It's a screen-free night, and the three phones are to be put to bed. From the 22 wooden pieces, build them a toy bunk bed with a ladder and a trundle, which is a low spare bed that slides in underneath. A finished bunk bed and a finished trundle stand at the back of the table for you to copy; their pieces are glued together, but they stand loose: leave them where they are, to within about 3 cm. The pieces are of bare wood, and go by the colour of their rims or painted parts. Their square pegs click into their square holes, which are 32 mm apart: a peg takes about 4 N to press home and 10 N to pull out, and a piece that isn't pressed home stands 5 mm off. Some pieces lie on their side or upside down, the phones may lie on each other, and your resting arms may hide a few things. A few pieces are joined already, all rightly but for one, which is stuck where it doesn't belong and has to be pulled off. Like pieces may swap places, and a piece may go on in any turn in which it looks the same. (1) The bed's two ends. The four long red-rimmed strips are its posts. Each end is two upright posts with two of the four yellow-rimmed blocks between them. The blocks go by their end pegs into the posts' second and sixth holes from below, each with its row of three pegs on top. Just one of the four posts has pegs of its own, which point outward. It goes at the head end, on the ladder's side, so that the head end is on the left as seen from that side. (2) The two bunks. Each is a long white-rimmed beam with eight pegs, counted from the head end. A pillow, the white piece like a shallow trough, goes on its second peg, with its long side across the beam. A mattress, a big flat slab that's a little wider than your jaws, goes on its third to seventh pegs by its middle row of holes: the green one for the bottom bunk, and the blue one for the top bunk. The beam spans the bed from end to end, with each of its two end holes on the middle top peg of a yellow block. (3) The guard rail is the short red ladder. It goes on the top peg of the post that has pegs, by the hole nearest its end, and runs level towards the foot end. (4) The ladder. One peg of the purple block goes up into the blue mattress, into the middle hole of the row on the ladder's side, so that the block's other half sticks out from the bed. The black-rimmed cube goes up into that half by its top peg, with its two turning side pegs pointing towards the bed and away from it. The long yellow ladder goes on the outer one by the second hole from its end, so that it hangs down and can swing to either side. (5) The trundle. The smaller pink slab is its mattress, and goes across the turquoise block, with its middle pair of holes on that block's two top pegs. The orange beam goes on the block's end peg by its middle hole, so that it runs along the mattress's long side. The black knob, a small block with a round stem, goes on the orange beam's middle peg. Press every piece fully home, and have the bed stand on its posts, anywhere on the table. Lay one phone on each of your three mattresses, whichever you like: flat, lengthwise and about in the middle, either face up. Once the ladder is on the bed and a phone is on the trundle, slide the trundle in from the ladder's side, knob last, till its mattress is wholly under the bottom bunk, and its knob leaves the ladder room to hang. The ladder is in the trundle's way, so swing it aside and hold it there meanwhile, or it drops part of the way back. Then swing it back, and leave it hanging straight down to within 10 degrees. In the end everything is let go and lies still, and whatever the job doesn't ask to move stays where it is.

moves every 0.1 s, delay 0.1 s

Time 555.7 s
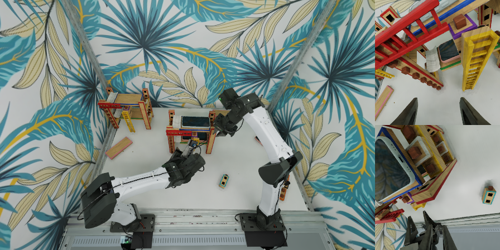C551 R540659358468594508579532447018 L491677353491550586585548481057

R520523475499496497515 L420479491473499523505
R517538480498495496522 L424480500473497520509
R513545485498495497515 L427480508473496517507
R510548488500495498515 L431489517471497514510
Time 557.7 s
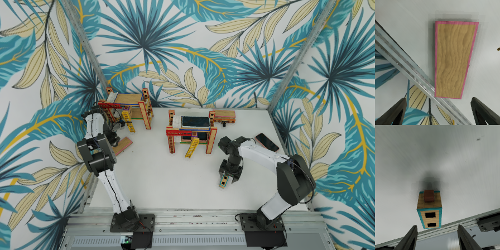C551 R556710325491596474587495451053 L393709381494600506577509437085

R497498502 L509518492496502495500
L506507499499502497500
L506506499499502497500
L506506498498502497500
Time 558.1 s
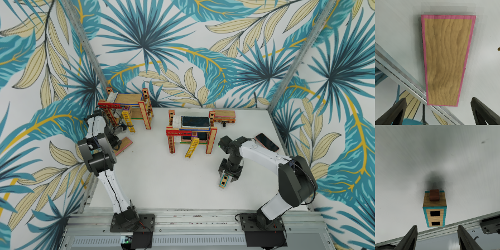C551 R555710326489596476587497450053 L394712380495600504577507436085

L507506496498502496500
L506505496497501497500
L505505496497501497500
L503504496497501498500
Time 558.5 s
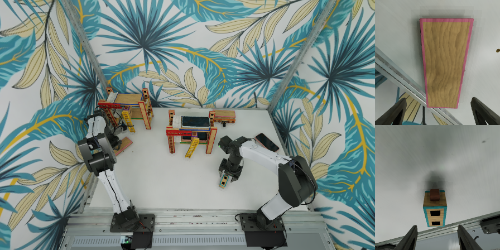C551 R555710326489596476587497450053 L395713380497600504576505435085

L502501497
L501498499
L500497500
L499497501
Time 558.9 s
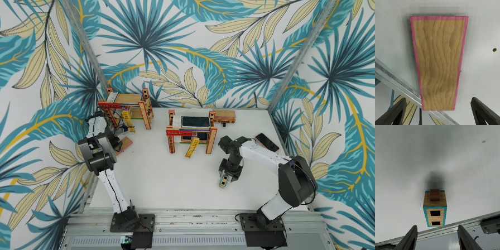C551 R555710326489596476587497450053 L396714379498600501576502435085

L499497502
L499497502
L498497502
L498498502
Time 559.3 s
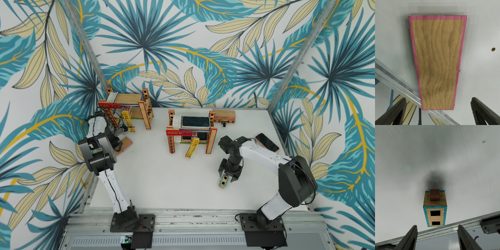C551 R555710326489596476587497450053 L396714379498600501576502435085

L499498501
hold
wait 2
R495510504503501502500 L498506504502499501500
R490519508506501504500 L497512507503499501500
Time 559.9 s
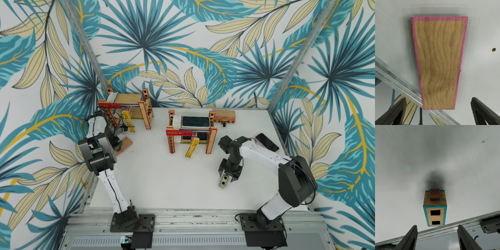C551 R555710326489596476587497450053 L396713379498600502576502435085

R490520508506501504500 L497513507504499501500
R494521500502501502500 L498517504
R498519495 L500518501
R501519491499501500500 L500517501
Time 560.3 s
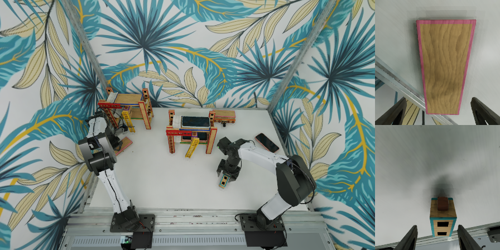C551 R553715327487597479587501450053 L395716381497600505576505435085

R502517490498500499500 L500517500
R500511494 L500514500
R499508497 L501515498499500499500
R500506497 L502516497
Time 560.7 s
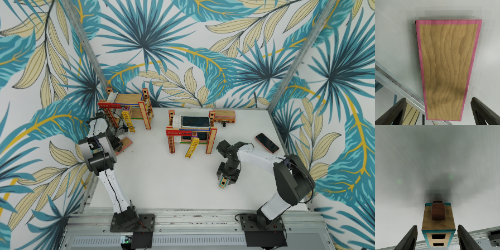C551 R554717325488597477587499451053 L395717381496600506575506435085

R501506497 L503518495497499499500
R501506497 L503519494497499498500
R501506497 L503518494497499498500
R500504498 L503516494
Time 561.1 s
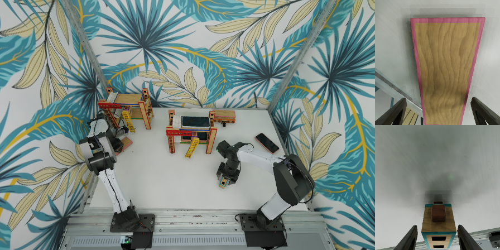C551 R554718324488597477587499451053 L395720381497600504576505435085

R500502499 L503513495
L502511497
L502510498
L502510498
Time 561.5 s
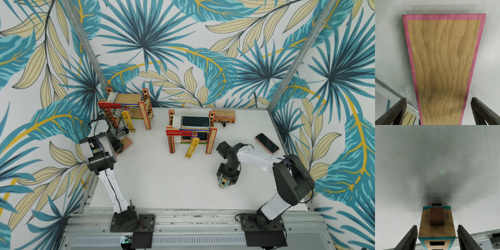C551 R554719324488597477587499450053 L395721380498600503576504435085

L502509498
L502508497
R500500500500500500460 L501505498499500500460
R500500500500500500460 L500502499500500500460
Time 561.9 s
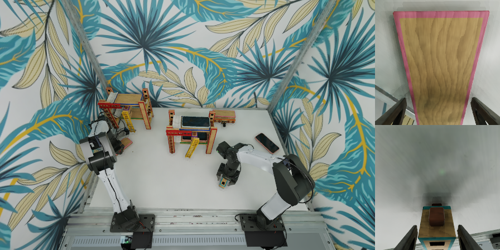C551 R554719324488597477587499450036 L396723379498600502576503435068

R500500500500500500464 L500500500500500500460
R500500500500500500470 L500500500500500500460
R500500500500500500470 L500500500500500500460
R500500500500500500470 L500500500500500500460
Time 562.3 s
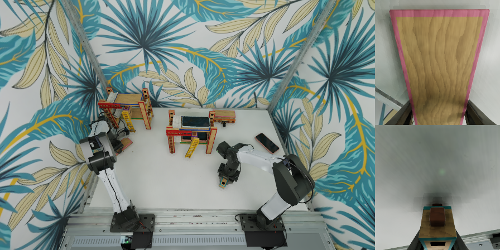C551 R554719324488597477587499450031 L396723379498600502576503435063

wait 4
R500486496498497501490 L501491495497499499490
R500471492496494503490 L503482490495499497490
R491459500502489512490 L504470493497498497490
R481451512510484521490 L503460499501497497490
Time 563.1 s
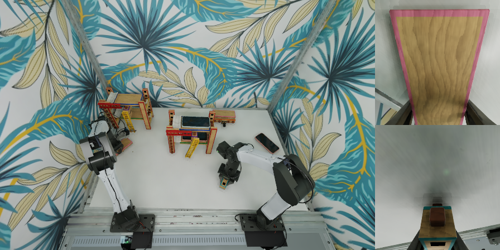C551 R553715323487596474588499453031 L396721378500600499576500435063

R476456517515480528490 L509453507506495497490
R474463517517477530490 L515446511510494496490
R476472517519475530490 L524439513514493495490
R476474518523474531490 L532432516518492494490
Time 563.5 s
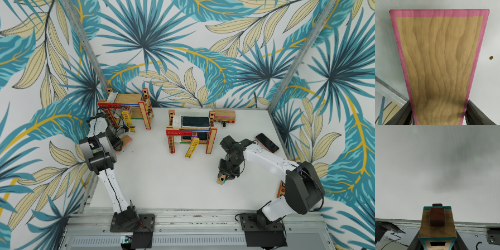C551 R547705326467593482592527471031 L400714380504600503579498439063

R479475517526474531490 L538431515519492493490
R480475517528474530490 L541437511519492492490
R481473518530474529490 L543444509518492490490
R481472518532474528490 L542447512519492490490
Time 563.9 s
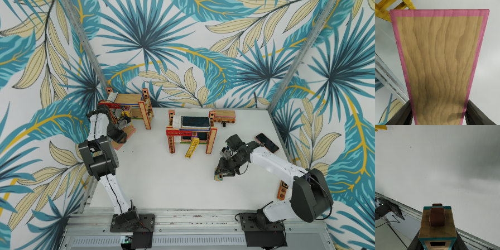C551 R543701329447584490585553499031 L412698383510598519583502444063

R483469518535474527490 L545439518523493489490
R485468518537475526490 L549431521527495489490
R487466517540476524490 L554423521530497488490
R489465517541477523490 L556418519531498488490
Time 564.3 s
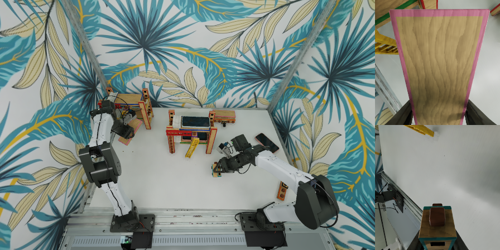C551 R541697332431573499569566531031 L427684386519591536586503449063

R490463515543478521490 L556416516531499487490
R492462515544478520490 L555415513531500486490
R493462514545479518490 L554413508531502485490
R495461513546480517490 L554411504531503483490
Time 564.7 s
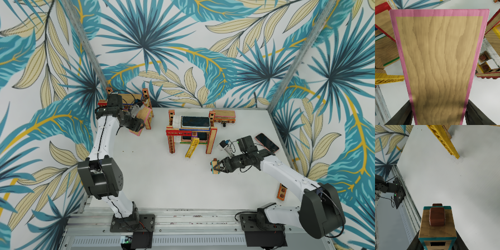C551 R540691334420560508550559563031 L445665388530577556586504449063

R496462511547481516490 L556409498531505481490
R497461509548482515490 L557409493530507480490
R499461508549483513490 L559408486529509478490
R500460508549484512490 L560408480529511476490
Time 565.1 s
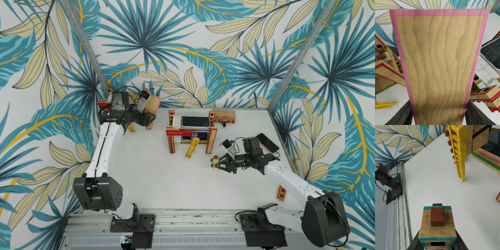C551 R540686336413547515534536587031 L463645386546556568583500444063

R501460506550485510490 L561411472527514473490
R501461504550485509490 L561412467526516471490
R502462502551486507490 L561422461523519471490
R504462502551487507490 L562432457520521471490
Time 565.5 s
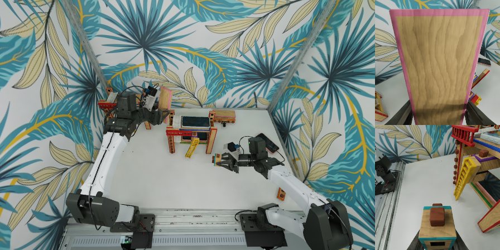C551 R541679338408534520521500598031 L483629377568531566572488431063

R504464500551489506490 L561450453515524472490
R505464498551489505490 L559463452512525473490
R504465496551490503490 L553483452507525476490
R504465496551491502490 L549495453503524479490
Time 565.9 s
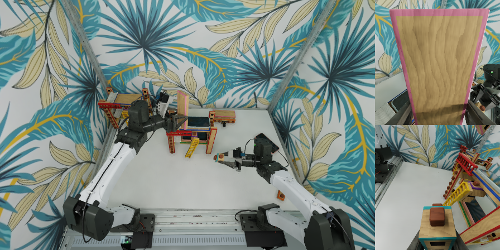C551 R542673338405523523513462591031 L504630364588514546548472417063

R504468496548494501490 L542507455500523482490
R504469497545496501490 L537514458499521484490
R501472500538499501490 L531523460497519487490
R497473503532502501490 L529531463494518490490
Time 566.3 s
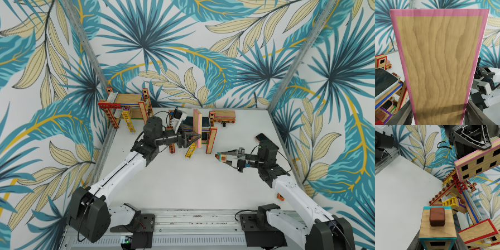C551 R543667337404514525509431572031 L518647350597509522524455414063

R485481498522499502490 L522532461493516492490
R475486492515495502490 L518530460494514494490
R480489493510496502490 L511519465497511494490
R491490500508500501490 L507509473500508495490
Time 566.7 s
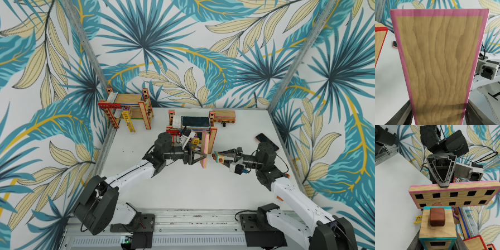C551 R536666334403511521505423563031 L525667336599513504512438422063

R500490505507503501490 L503493487504504494490
R501490505506502502490 L502483495507502493490
R501489503506501502490 L501478500509500493490
R501489503506501502490 L501480501509500494490
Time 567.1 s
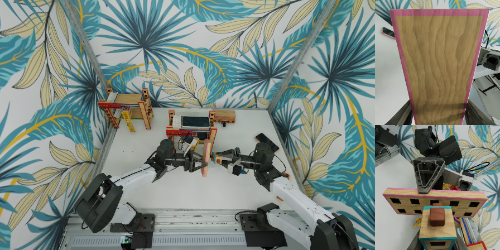C551 R536665335403510522506422562031 L525670333599513500509435424063

R501491502505501501490 L501481501509500495490
R501493502504501501490 L501482501508500495490
R501494502503501501490 L500483500508500495490
R501495501 L500485500507500496490
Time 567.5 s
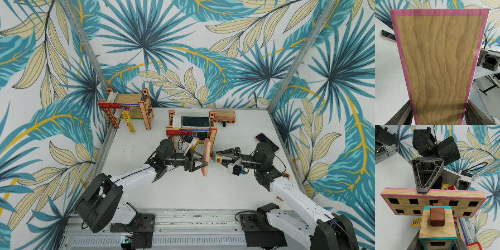C551 R536664335403509523507420559031 L525669333599511501507437422063

R500496500 L500488500505500497490
R500498500 L500491500504500498490
L500494500
L500496500
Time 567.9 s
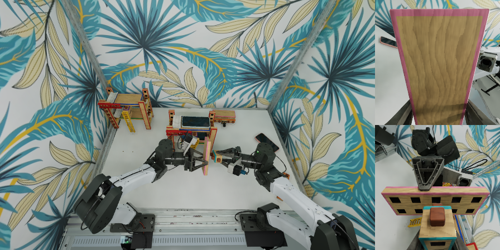C551 R536663335403508523507419558031 L525666333600508501506441420063

L500498500
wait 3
R497500500
R494500501499499500490
R492500501
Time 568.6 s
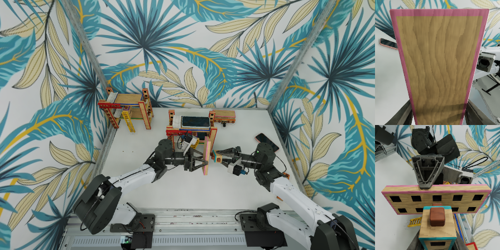C551 R536663335403508524507419558031 L525666333600508501505441419063

R491500501
R494498501
R496497501
R497496501
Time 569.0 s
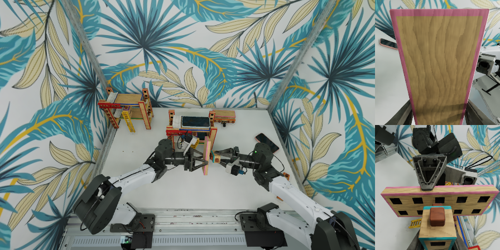C551 R535664336403509523507419559031 L525665333600508501505441419063

R497497501
R497497500
R498497500
R498497500
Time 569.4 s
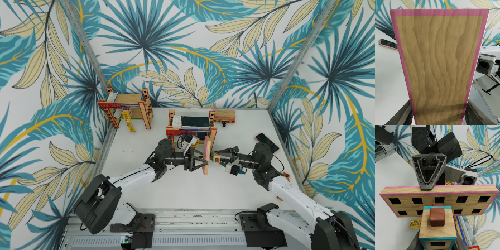C551 R534664336403509523507419559031 L525665333600508501505441419063

R499497500
hold
hold
hold
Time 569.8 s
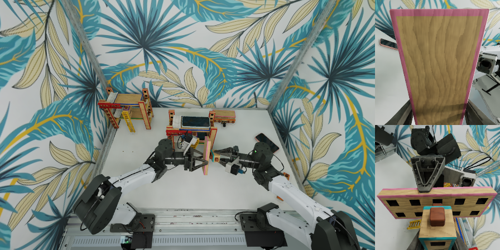C551 R534663336403508523507419559031 L525666333600508501505441419063

hold
R497500500
R494500500
R494500500
R496500501
R495499501
R496500500
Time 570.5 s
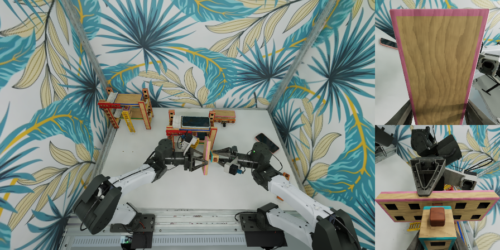C551 R532663336403508522507419559031 L525666333600508501505441420063

hold
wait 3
R496498496500497500490 L503501497499501500490
R492496492501495501490 L505502495499502501490
R489494490501494501490 L506502493499503501490
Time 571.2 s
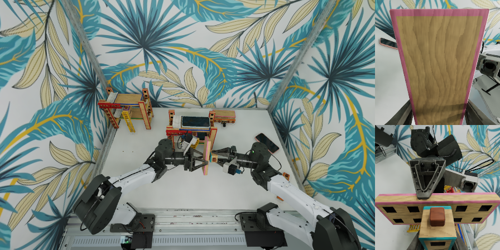C551 R531663336403508523507419559031 L525666333600508501506441420063

R488493488502493502490 L507503492498504501490
R488492486503491502490 L508503490498505501490
R489491483503490503490 L509504488498505501490
R489490482504489503490 L510505487498506501490
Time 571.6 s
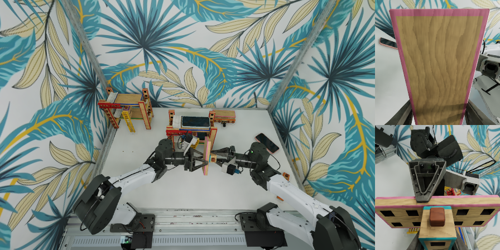C551 R530663335403508522507420559031 L526666333600508501505441420063

R487488479504487503490 L511506486497507501490
R486487477504486503490 L512506484497507502490
R486487477504486503490 L512506484497507502490
R486487478505486503490 L512506484497507502490
R486487478504486503490 L512506484497507502490
R486487478504486503490 L512506485497507502490
R487487478505486503490 L512506484497507502490
R487488478504486503490 L512506484497507502490
R487487478505486503490 L512506484497507502490
R487488477504486503490 L512507484497507502490
R487488478504486503490 L512507484497507502490
R487488478504486503490 L512507485497507502490
R487488478504486503490 L512507484497507501490
R487488478504486503490 L512507484497507501490
R487488477504486503490 L512507484497507502490
R487488477505486503490 L512507484497507502490
R487488478504487503490 L512506485497507501490
R500500500500500500490 L500500500500500500490
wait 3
R502500499
R505501500 L501501500
R506501500
R506501499
R504501498
R504501498
R504501498
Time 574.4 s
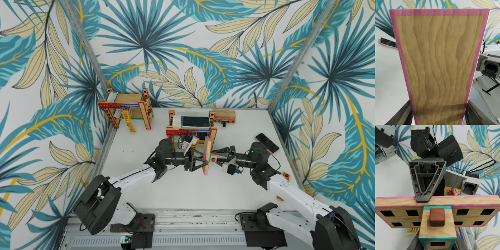C551 R531663336403508522506420559031 L526666333600508501506441420063

R504501498
R503501498
R502501497
R502501497 L498501499
R502501498 L498501499
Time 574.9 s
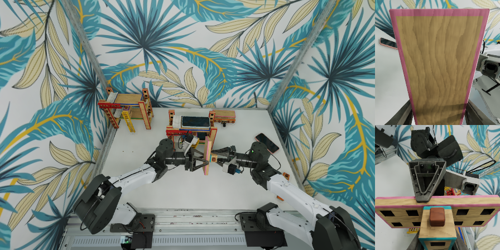C551 R531663336403508521506420559031 L526665333600508501506441420063

R501501498 L499501498
R501501498 L499502499
L498502499
L499502499
